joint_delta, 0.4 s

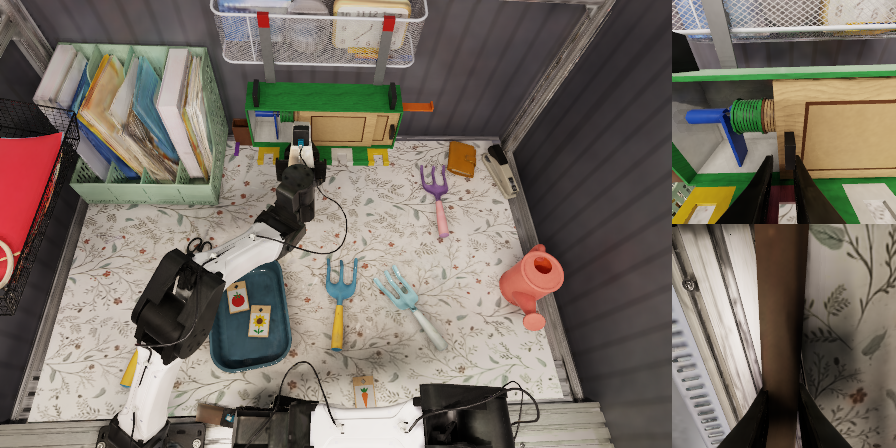R joints 87 108 62 -30 3 9, 23 65 14, 6 25 -97, 98 -20 1, 25. L joints -35 130 93 37 -34 2, 574 14 223, 100 -2 -3, -2 -100 -2, 23. Camera 12 -1 908, 46 -7 -89, -4 -100 5

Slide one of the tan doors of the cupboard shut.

R500500500499500500475 L562423401543564495499
